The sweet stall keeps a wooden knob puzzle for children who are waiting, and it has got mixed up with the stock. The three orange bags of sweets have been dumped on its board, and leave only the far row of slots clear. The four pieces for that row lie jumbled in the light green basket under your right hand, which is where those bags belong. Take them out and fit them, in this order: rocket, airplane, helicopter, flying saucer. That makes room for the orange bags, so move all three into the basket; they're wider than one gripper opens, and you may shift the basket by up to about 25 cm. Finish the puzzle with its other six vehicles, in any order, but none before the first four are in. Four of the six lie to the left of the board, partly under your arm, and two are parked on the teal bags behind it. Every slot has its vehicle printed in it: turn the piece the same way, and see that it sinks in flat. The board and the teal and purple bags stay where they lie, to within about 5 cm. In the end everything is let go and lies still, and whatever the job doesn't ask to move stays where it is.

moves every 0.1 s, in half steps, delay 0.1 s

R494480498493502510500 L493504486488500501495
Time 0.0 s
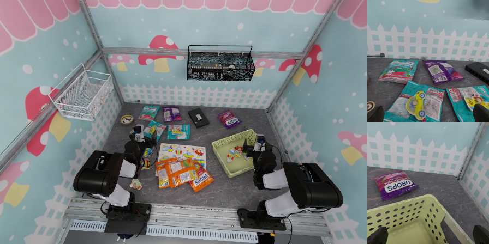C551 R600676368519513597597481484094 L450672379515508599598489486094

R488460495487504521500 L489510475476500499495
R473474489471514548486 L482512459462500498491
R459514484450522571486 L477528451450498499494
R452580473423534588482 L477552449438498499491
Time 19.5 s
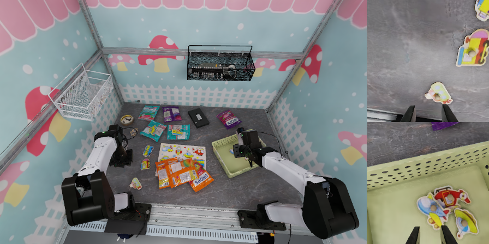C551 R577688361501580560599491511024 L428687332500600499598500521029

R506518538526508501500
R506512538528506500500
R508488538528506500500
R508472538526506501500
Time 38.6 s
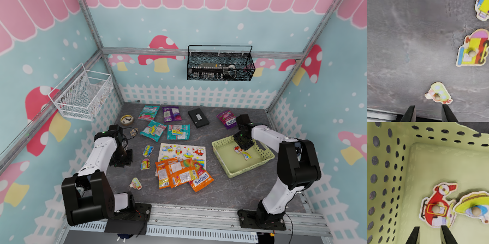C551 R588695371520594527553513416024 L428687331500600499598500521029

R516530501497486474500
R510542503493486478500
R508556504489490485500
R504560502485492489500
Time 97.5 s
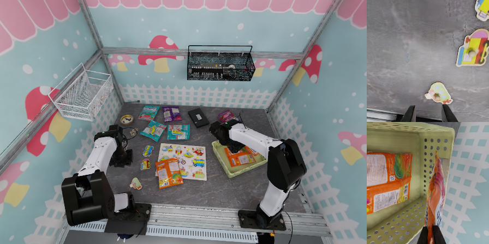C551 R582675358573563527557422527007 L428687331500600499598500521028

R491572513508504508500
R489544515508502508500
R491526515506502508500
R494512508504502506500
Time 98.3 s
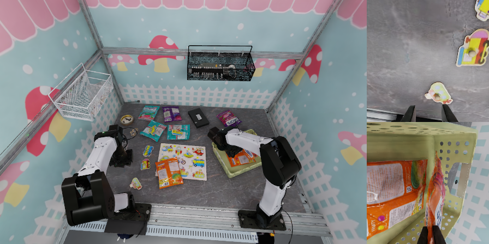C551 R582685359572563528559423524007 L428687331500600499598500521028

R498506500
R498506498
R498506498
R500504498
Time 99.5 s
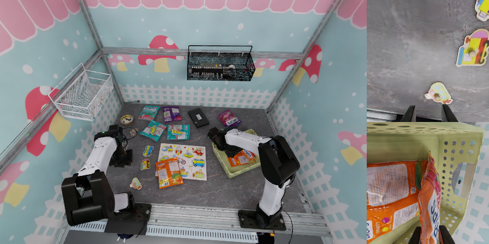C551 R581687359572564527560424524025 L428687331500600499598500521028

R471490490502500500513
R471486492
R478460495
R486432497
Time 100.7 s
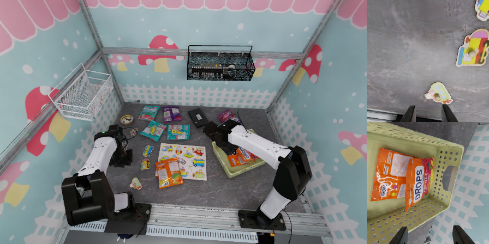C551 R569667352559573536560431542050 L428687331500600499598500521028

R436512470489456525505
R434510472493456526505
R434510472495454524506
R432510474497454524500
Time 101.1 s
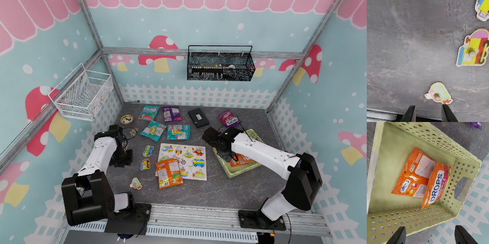C551 R561671346544580542553440560056 L428687331500600499598500521028

R431508476499454524505
R431508476501454524500
R429506476503454524505
R429506476505452524500
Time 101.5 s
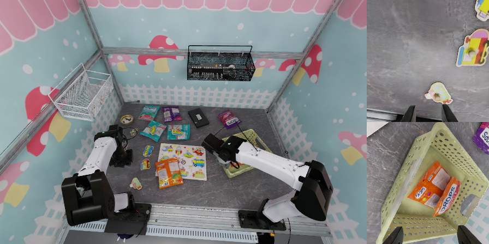C551 R555673342531583547544444570061 L428687331500600499598500521028

R427504478507452524505
R427504478509452524500
R425502478511452523500
R423500478513452523500
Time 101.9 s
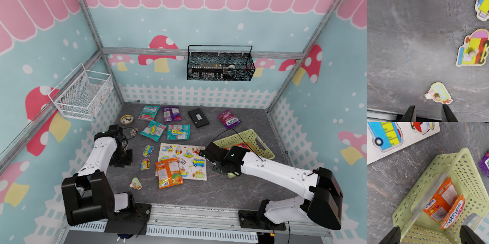C551 R547677336513583554529445578066 L428687331500600499598500521028

R421498478515454523505
R421496478517454523505
R421496478519454523506
R421494476519454523500
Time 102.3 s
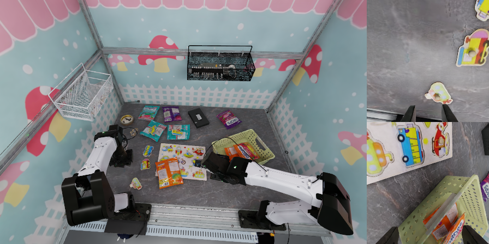C551 R540680331498580560514441580071 L428687331500600499598500521028

R419490479521456523505
R417488479523456523500
R417486479527456523505
R419484479529458522500
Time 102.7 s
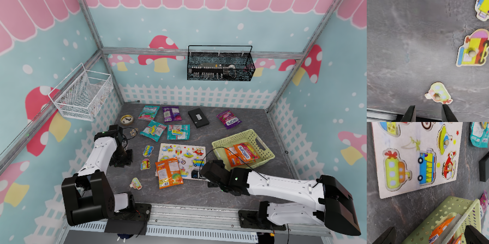C551 R533684327484576563500436577076 L428687331500600499598500521028

R419478481531460522500
R419474481533462524500
R419472481535464524505
R421474480537464524505
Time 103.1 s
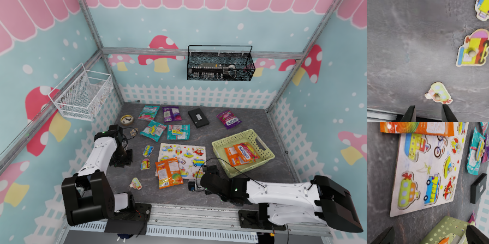C551 R525687322469568566487428568080 L428687331500600499598500521028

R421476480539466522506
R421476480539466522500
R419472479541468524505
R419466477542470526500
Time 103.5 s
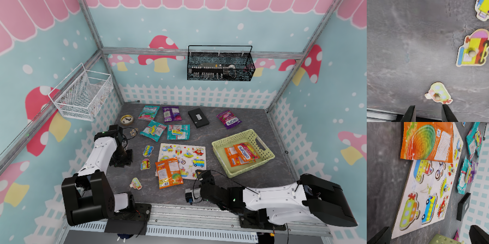C551 R518690318456558569476419553086 L428687331500600499598500521028

R421462476542472526500
R425456478540474528500
R433452482536478528500
R439450483532482528500
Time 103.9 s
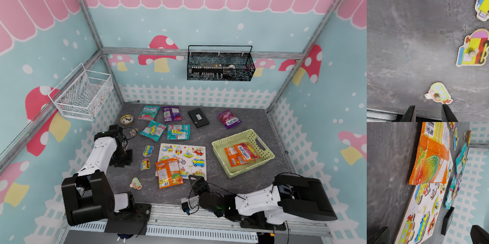C551 R510694314444544570470410533089 L428687331500600499598500521028

R451448489524488527500
R463448492515492525500
R476452495507496522500
R482462495505496518500
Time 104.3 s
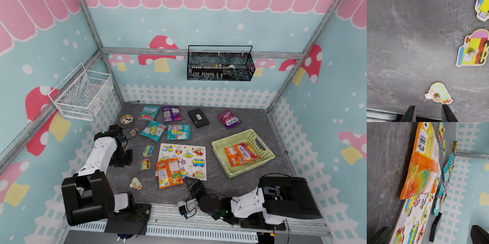C551 R506692313440536571472407524089 L428687331500600499598500521028

R484468493503496516500
R484468493503496516500
R486472495501496514500
R490480497501498510500
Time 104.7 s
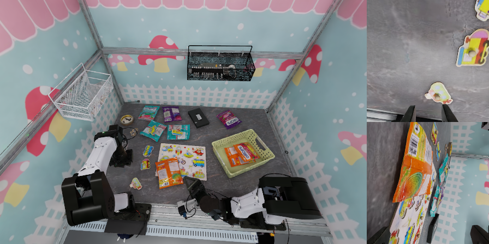C551 R504689313438533571476406522089 L428687331500600499598500521028

R494486498500498508500
R496490498
R498494498
hold
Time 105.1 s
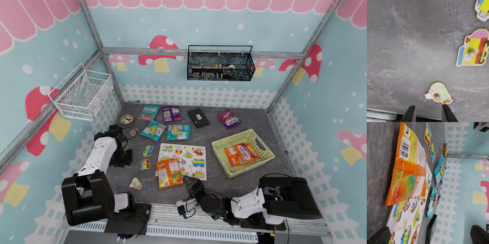C551 R504687313437530571479405522089 L428687331500600499598500521028

hold
R500504498
R500504498
R500504498
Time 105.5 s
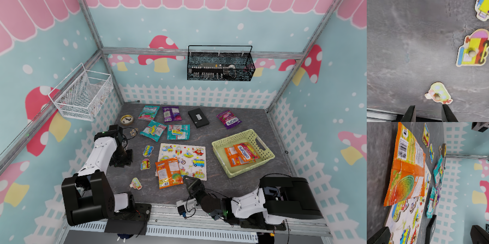C551 R504687313436530571479405522089 L428687331500600499598500521028

R492518502
R484532507
R480550509500502498500
R479554511
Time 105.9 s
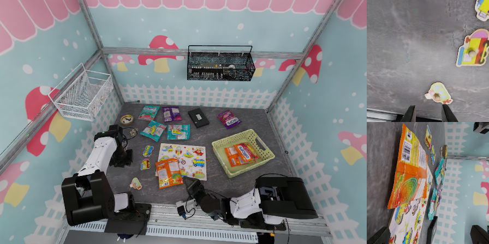C551 R503692312436532570477405522089 L428687331500600499598500521028

R479534511
R480514509500504508500
R482498509501502510500
R487496511500502506500
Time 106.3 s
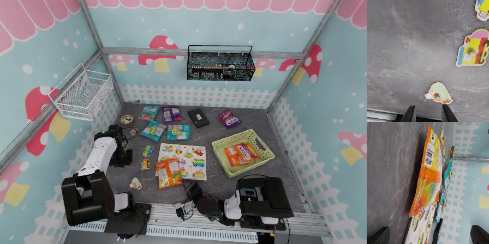C551 R501697312436532570476405522089 L428687331500600499598500521028

R483498517
R479500523
R472502530
R468508536
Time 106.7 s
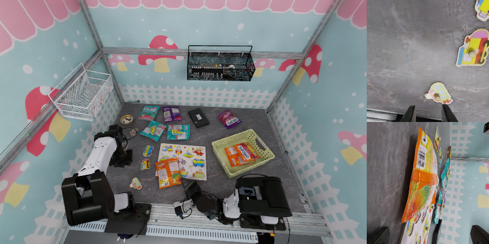C551 R500696314436530570479405522089 L428687331500600499598500521028

R464510538
R462512540
R468514534
R472516528
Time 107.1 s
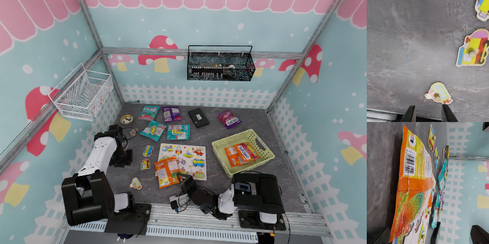C551 R494695320436529571481404522089 L428687331500600499598500521028

R483518517500500494500
R489516511
R494516508
R496516508
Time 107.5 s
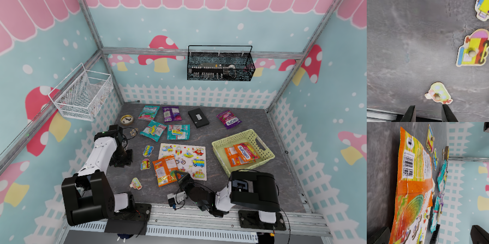C551 R492695322436529571481404522089 L428687331500600499598500521028

R496516508498502494494
R496516508498502494494
R496514506500502496488
R500510506500502498488
R500506502500500498488
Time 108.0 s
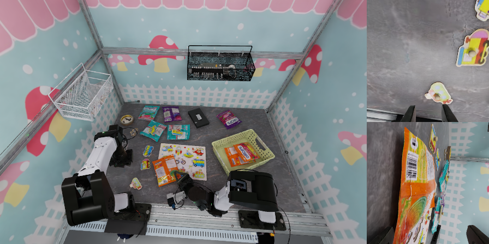C551 R492697322436531571479405522077 L428687331500600499598500521028

R500498502500500500488
R498494500500500502488
R498494500500500502488
R498492500500500502488
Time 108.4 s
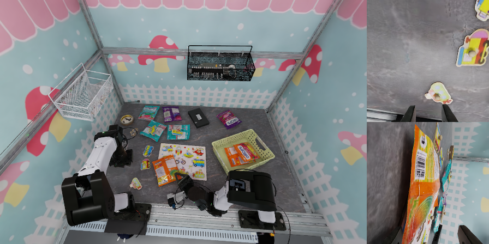C551 R492698322437532571477405523058 L428687331500600499598500521028

R498492500500500502488
R498492500500500502488
R496490500500500504488
R496490500500500504488
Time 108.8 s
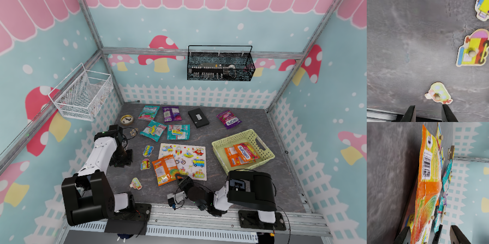C551 R492698322437532571477405523042 L428687331500600499598500521028

R498490500500500504488
R498492500500500504488
R498492500500500504488
R498492500500500504488
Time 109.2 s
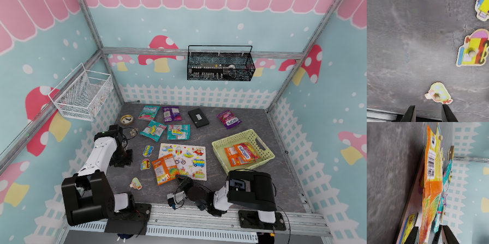C551 R492698322437532571477405523022 L428687331500600499598500521028

R498492500500500504488
R500494500500500502490
R500496500500500502492
R500498502500500502494
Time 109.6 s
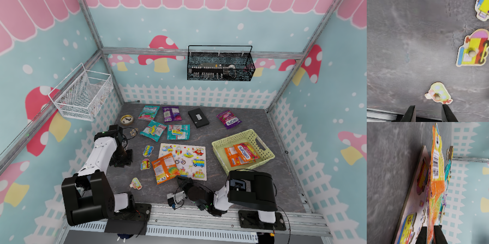C551 R492697322437532571478405523005 L428687331500600499598500521028

R500500500500500500495
hold
hold
hold
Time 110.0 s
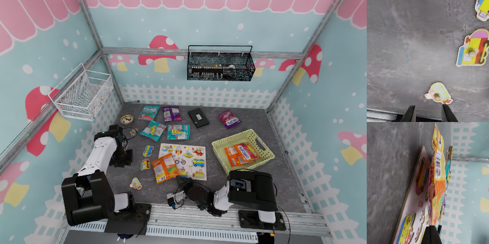C551 R492697322437531571478405523001 L428687331500600499598500521028

hold
R500488500500500500504
R500476500
R500460500
R500448500
R502456500
R502468500
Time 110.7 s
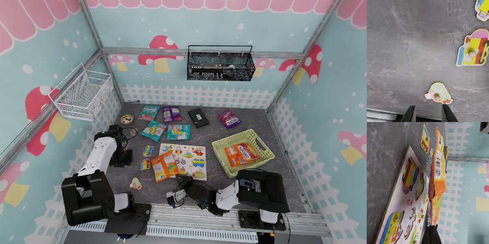C551 R492690322436530571480405522001 L428687331500600499598500521028

R500488502
hold
hold
R496498500
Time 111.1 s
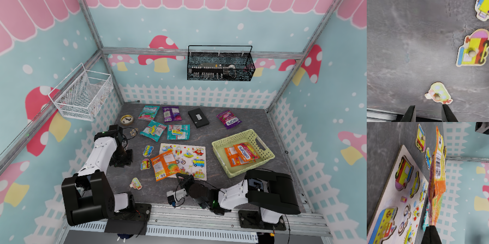C551 R492688322436532570478405523001 L428687331500600499598500521028

R494494500
R494494502
R496494502
R498496500
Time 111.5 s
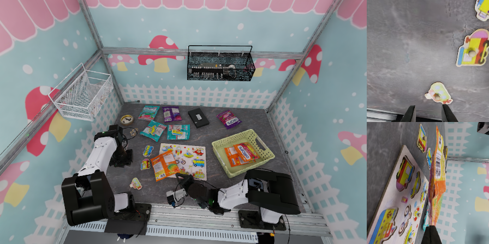C551 R492688322437532570478405523001 L428687331500600499598500521028

R500498500
hold
R502494504496494496540
R502490506494484492540
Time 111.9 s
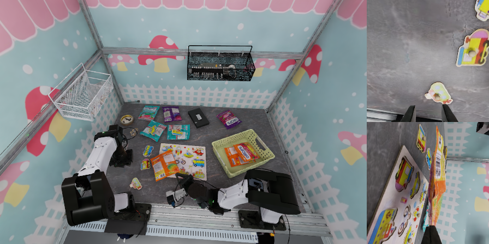C551 R492687322436532570478405523007 L428687331500600499598500521028

R504492508489478489540
R506512502489472481540
R503536490489476477540
R503546482491480476529
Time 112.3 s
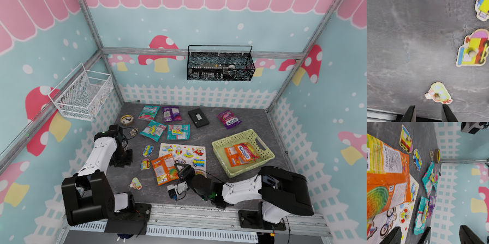C551 R492680327432530567481405524072 L428687331500600499598500521028

R503548482493486478512
R503540484495490482505
R505536488497494484500
R505532490497494486500
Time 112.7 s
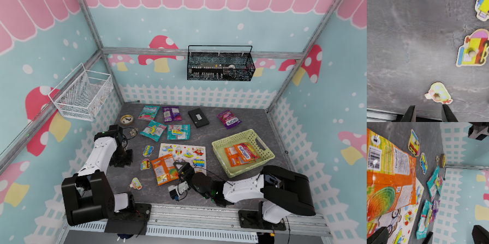C551 R492682326430535562475406525092 L428687331500600499598500521028

R506528492497496488500
R504524494497498490500
R504518496500498494500
R502512496
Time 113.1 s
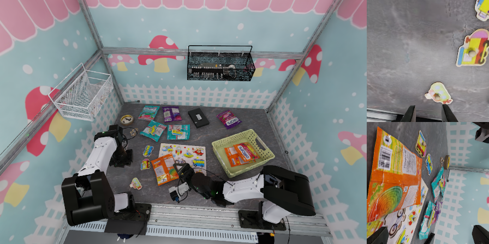C551 R492684325431538561471408525092 L428687331500600499598500521028

R502510498
R502510498
R502508498
R502504498
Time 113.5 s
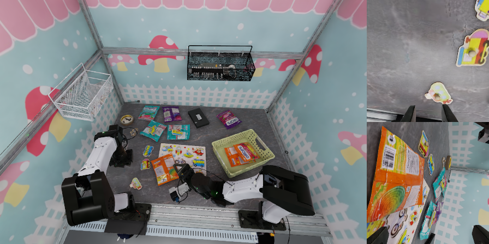C551 R492685325431539561470408525092 L428687331500600499598500521028

hold
hold
hold
hold
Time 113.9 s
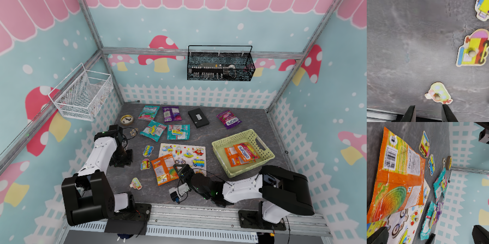C551 R492685325431539560470408525092 L428687331500600499598500521028

hold
hold
R497504482502510504500
R492508464506518508500
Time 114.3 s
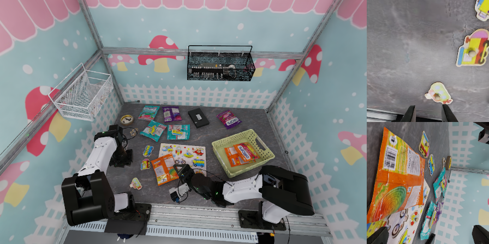C551 R492685324430539560470408525092 L428687331500600499598500521028

R491508454509522510500
R498504464511530513500
R508492494509528514500
R511486511505524514500
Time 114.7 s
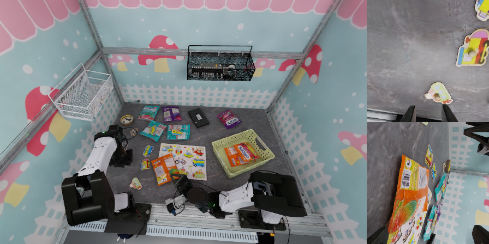C551 R489689314432536564471407522092 L428687331500600499598500521028

R511482521503518512500
R509484518500514508500
R509490516500512506500
R507494514500510504500
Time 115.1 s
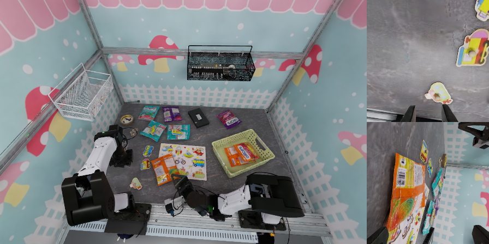C551 R490687315434532568476405521092 L428687331500600499598500521028

R505494510500506504500
R502496508
R500498504
hold
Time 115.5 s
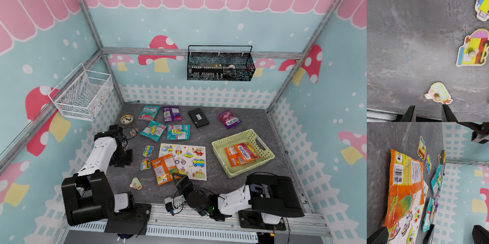C551 R490687315436530570478405522092 L428687331500600499598500521028

hold
hold
hold
R496518508
R493534514
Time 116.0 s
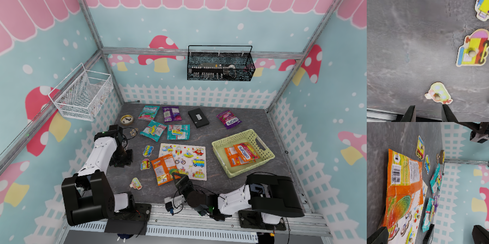C551 R490686316436530571479405522092 L428687331500600499598500521028

R489550517
R485550513
R482532505
R480514499500494506500
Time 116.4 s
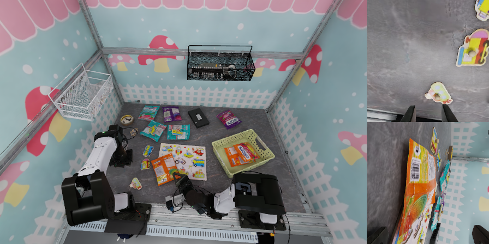C551 R491696319439533572477405523092 L428687331500600499598500521028

R480498497500494506500
R484496497
R480496503
R474498507
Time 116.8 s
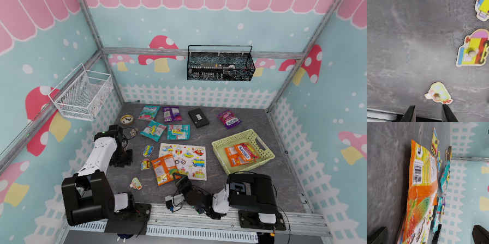C551 R490697320438531572479405523092 L428687331500600499598500521028

R467498516
R463500518
R461500522502494496500
R461502522502494494500
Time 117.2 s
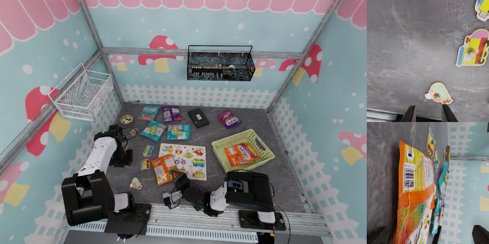C551 R487696324438529572482404523092 L428687331500600499598500521028

R465504518502492494500
R469508514500492492500
R476506505500492494500
R482506499500494494500
